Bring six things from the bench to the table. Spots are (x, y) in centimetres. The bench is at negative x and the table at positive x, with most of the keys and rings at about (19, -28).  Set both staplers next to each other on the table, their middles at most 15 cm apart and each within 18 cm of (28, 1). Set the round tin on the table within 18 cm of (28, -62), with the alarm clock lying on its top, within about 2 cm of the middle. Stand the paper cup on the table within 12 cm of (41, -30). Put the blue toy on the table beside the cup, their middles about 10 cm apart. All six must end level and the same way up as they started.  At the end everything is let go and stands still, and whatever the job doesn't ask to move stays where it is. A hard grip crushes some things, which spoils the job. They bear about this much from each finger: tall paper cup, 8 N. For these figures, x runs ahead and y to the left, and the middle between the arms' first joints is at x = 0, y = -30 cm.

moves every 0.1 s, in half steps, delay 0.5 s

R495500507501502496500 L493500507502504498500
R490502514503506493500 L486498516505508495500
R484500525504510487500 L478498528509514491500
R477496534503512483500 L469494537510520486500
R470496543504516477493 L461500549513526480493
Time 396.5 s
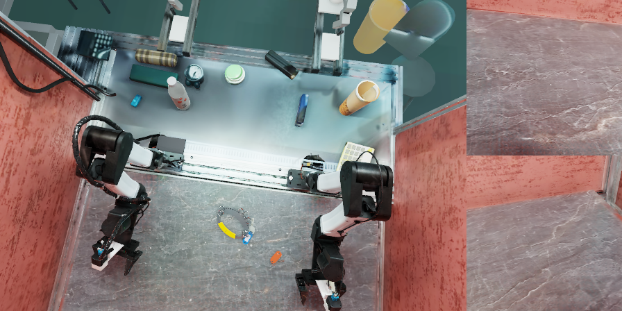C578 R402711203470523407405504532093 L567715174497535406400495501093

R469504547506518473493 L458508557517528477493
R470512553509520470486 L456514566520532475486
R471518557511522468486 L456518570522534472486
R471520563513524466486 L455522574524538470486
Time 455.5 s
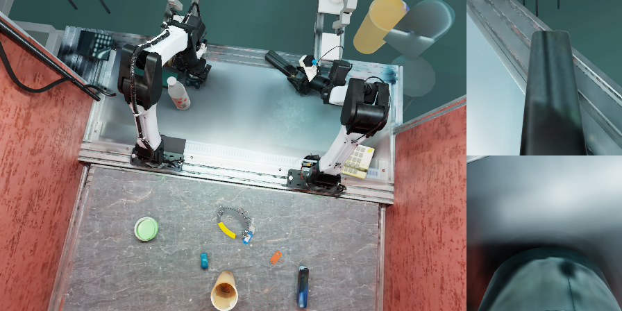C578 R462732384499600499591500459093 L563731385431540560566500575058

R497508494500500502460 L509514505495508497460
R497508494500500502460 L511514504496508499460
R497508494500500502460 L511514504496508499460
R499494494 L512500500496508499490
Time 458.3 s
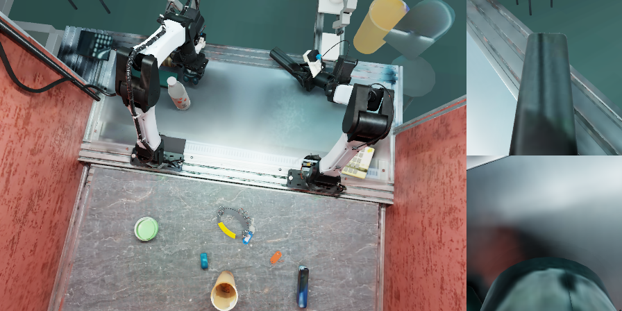C578 R462723384499600500592500460076 L566723384434542562569501573042

R524490484500508500490 L526466472500514500490
R533484477500512500490 L537454466500520500490
R538480470500516502490 L542448459500526500490
R541474465500518500490 L546452456498530498490
R540470459502520500490 L549458450496534499490
R540468455502522500490 L553462449496538499490
R536470448502522500490 L554466445494542499490
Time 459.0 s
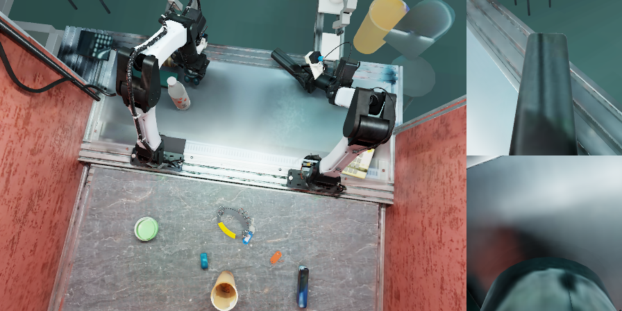C578 R465723383499600500590500457076 L568720380436541565571501570042

R531476440500524500490 L556468445494544499490
R522482434498524502490 L558468444494546499490
R520482432498526502490 L560472444494548501490
R515482429498526500490 L560478442492550501490
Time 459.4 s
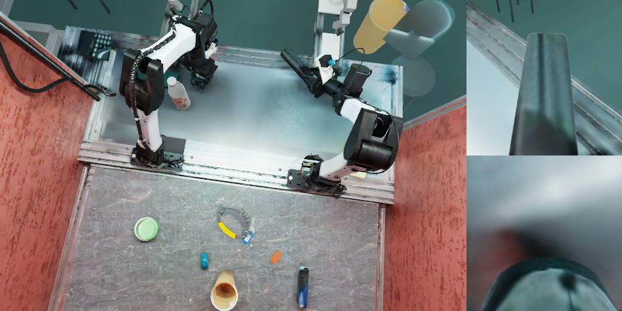C578 R473721378500600500585500447076 L573710371444540573580500561042

R513482427500528500490 L559482440490552502490
R506484424500528500490 L561486438490554504490
R504484424500528500490 L565488435490556504490
R502486425500530500490 L566492433488556504490
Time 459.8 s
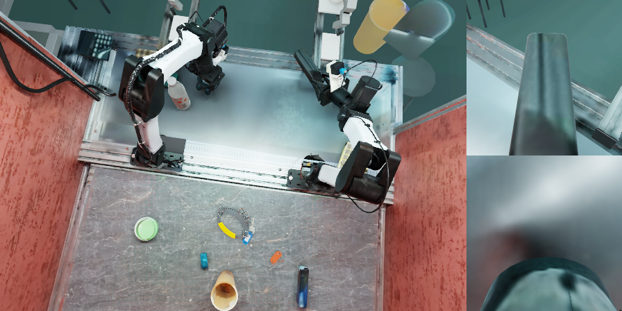C578 R479719368500600500577500436076 L580702361459538583589498545042

R498486425500530500490 L566494431488558504490
R494488424500530502490 L564496429489558506490
R490490423500530502490 L563500425489558506490
R486490421498532502490 L563502423489560506490
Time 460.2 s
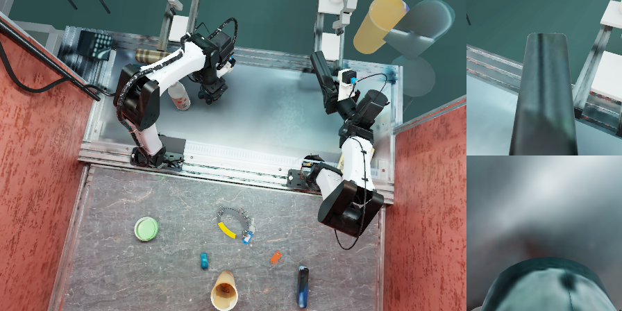C578 R481716357500600500566500425076 L587695351478537590597498524042

R482492422498532502490 L563500423489562506490
R480492422498534502490 L563494421489562506490
R477494421498534502490 L564484419493564505490
R475494421498536502490 L564470415496564501490
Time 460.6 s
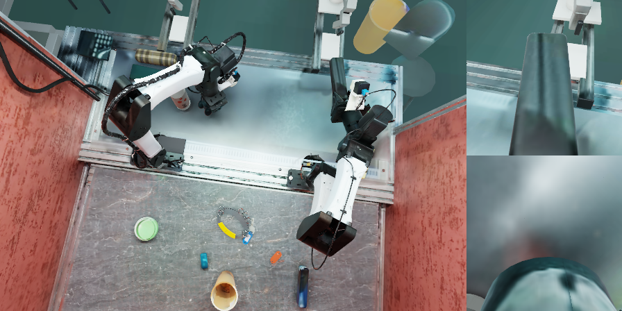C578 R482714345500600501552500415076 L594690340501536593600498500042

R473496421499536504490 L559462414500564498490
R472496423499536504490 L555460412500564498490
R472498425499536504490 L552462409498564498490
R468500426499538504490 L550462407500566498490
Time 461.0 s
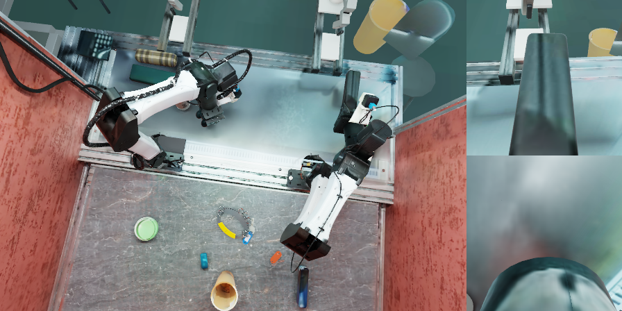C578 R481713332501600501536500407076 L600690328523541588597501474042

R468500428499538504490 L548460405500568498490
R466500428499540506490 L542460404499566496490
R465500431499540506490 L541458402501568496490
R463502433501540506490 L537458401501568494490
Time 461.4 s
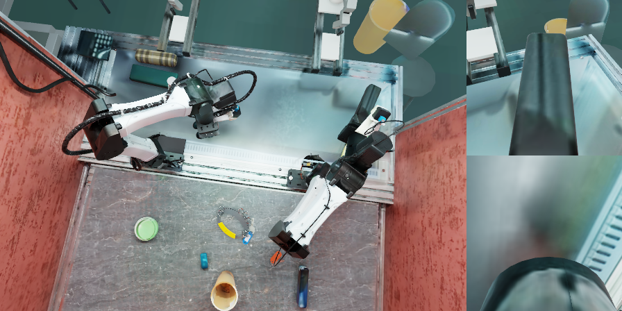C578 R478711320502600501516501401076 L606686316545542579587501450042

R461502435501540506490 L537458401501570494490
R462502437501540506490 L534458397503568493490
R472504462501526506490 L530464420503554493490
R479506485501512506490 L524470446503538493490
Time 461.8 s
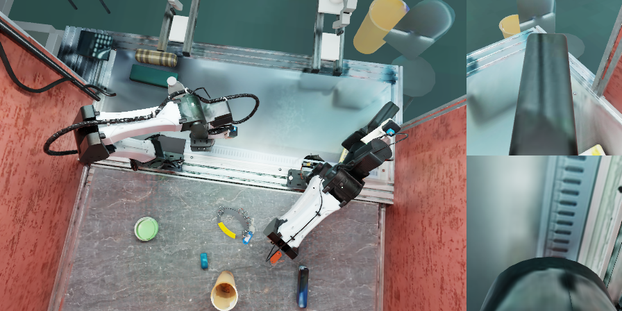C578 R475710308502600500493501400076 L610683303564543563570501429042

R486506500501502506490 L519474467505526491490
R488506502 L517472477505520491490
R490506502 L517470481504518489490
R490506502 L515470481504516489490
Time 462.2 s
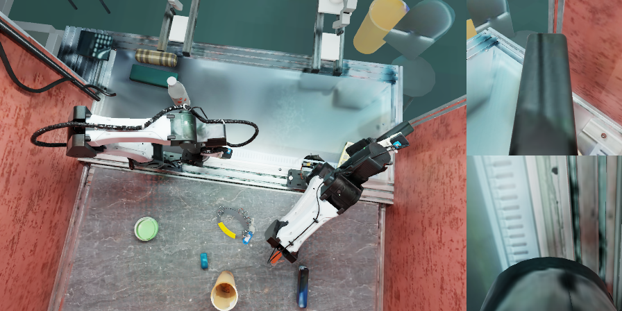C578 R471710297502600500470501405076 L612680292577545545550500414042

R490506502 L514472486504514489490
R494504501 L513478490505510491490
R496502503 L510484496503506493490
L506488499
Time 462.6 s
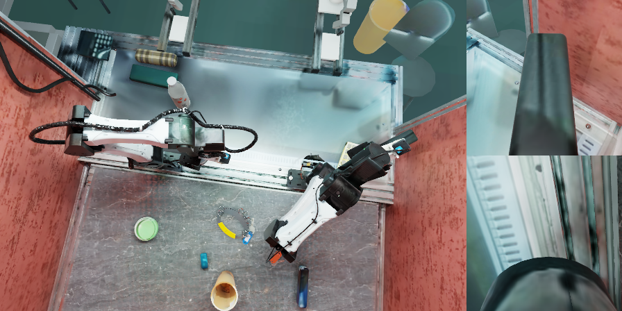C578 R471710296502600500469500405076 L613680290579545541546500411042

L504492501
L503496504
hold
hold
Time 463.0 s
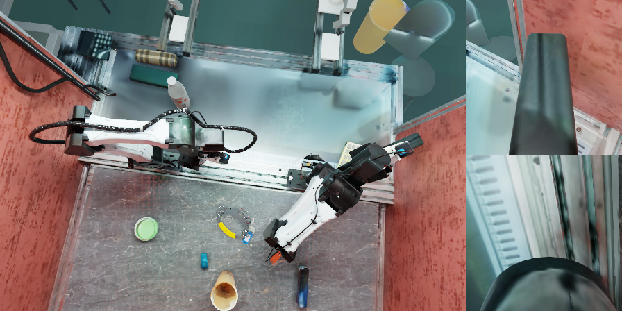C578 R469710296500600500469500405076 L614678288583542537541499409042

L498504502
L498504502
L498504502
hold
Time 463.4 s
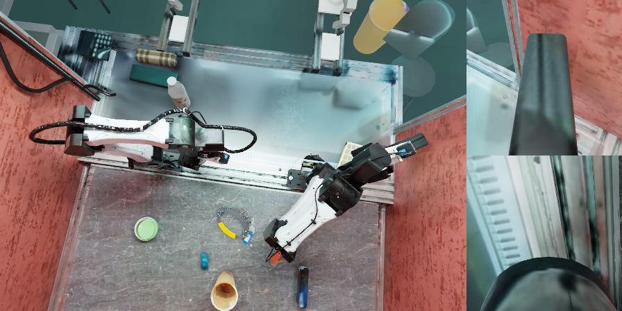C578 R469710297500600500469500405076 L615677287584540536540500408042

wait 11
R499498492500502500490 L509516503493504507490
R496496485500506500490 L519528505486508514490
R492496473500512500490 L533546503479520522490
R489494467500516500490 L544556495473528522490
R486494462500518498490 L535558488484534527490
R484494460500518498490 L522558482494538529490
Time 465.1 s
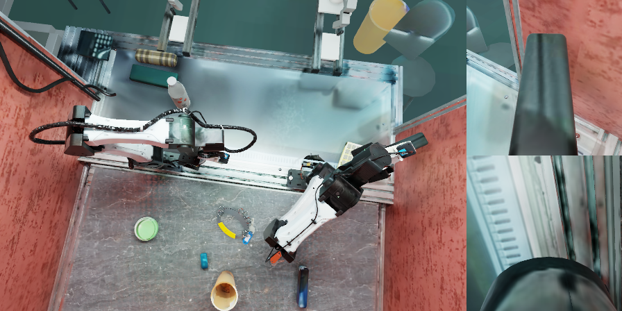C578 R469710297500600500469500405076 L615677288584541536540500408042

R479494457500520498490 L510550474503542530490
R477496457500520500490 L503548467503544532490
R475498455500522500490 L496542452503548530490
R475500455500522500490 L491532445502548526490
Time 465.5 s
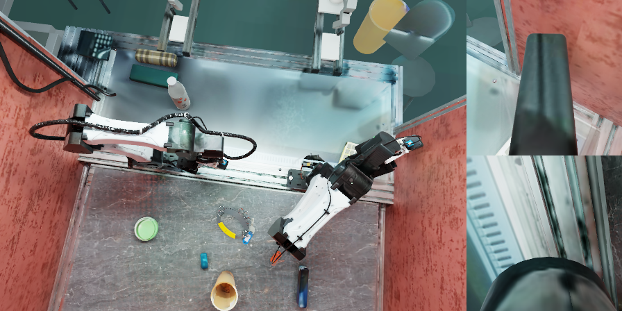C578 R468710292499600500460500408076 L620684290579557524534493406042

R473502456500524500490 L486522437503550520490
R473502458500524500490 L483518432502550516490
R471504460500524500490 L482516426500552512490
R471506460500524498490 L483514420499552508490
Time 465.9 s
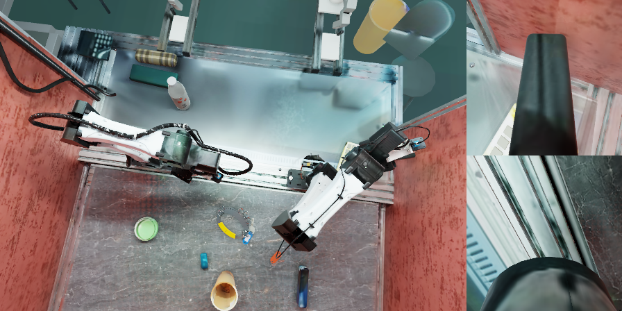C578 R465709285500600500447500415076 L622692288571570509515498401042

R471508460500524498490 L483512418497552505490
R473506460500524498490 L484510413494552501490
R475506457497524496490 L483510416491552497490
R477508457497524496490 L482510412489552496490
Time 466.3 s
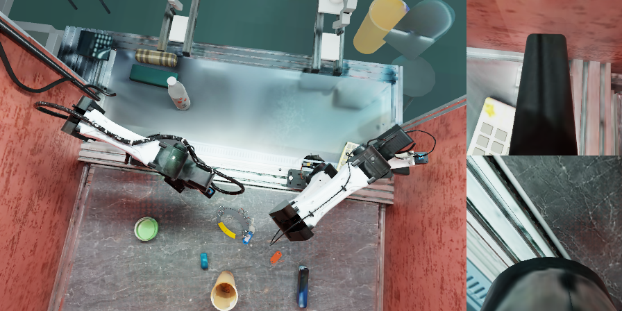C578 R461710277499600500433500426076 L621694279566575494490501401042

R477510457497524496490 L482514410487552492490
R477510457497524496490 L483514407484552490490
R477510455498524498490 L483512407482550489490
R475510455498522498490 L484510409482548487490
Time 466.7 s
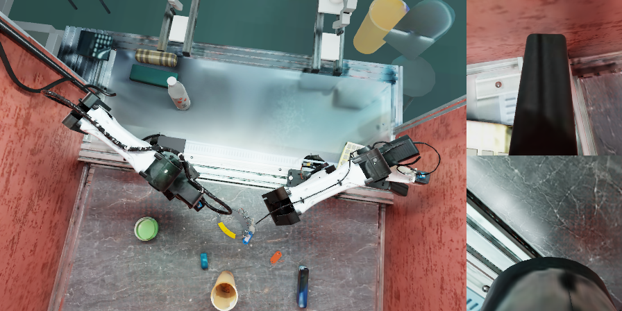C578 R456711271498600501421500438076 L621695268561576478463503407042

R475510455498522498490 L480510410480546487490
R474508453495522497490 L478512412478546489490
R474506453495522497490 L476512413476544492490
R474504451495522497490 L476512413476544492490
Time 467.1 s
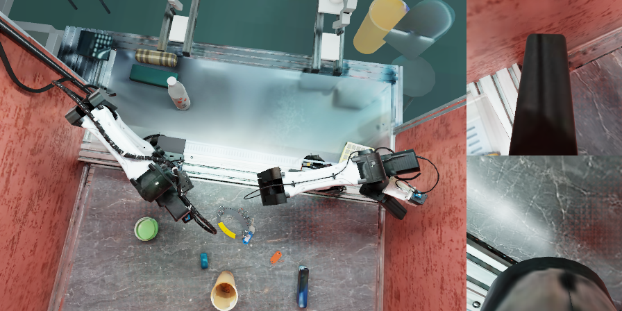C578 R451712265499600501412500452076 L619697255555573459438502421042

R474502449495522497490 L472512411476544492490
R473498446493522497490 L470510414476544492490
R475494441491522497490 L468510414477544494490
R474492439491522497490 L468510414477542496490
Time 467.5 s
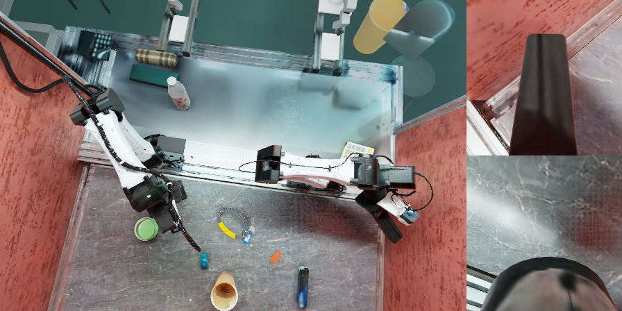C578 R445714259499600502406500466076 L616699243546567441420502440042

R472492440491522497490 L464514413478542499490
R468492440491522497490 L460514413478540499490
R468492440491520497490 L458512415478540499490
R466492441489520498490 L459510417477538497490
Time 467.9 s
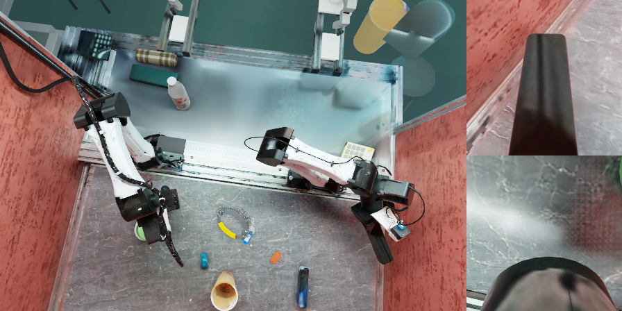C578 R440715254499600504402499481076 L611703230532561427408502461042

R466494441491518497490 L457508418478536499490
R467494442492518499490 L453508420478536499490
R467496442492518499490 L451506423478534499490
R467496442490518500490 L452506425477532497490
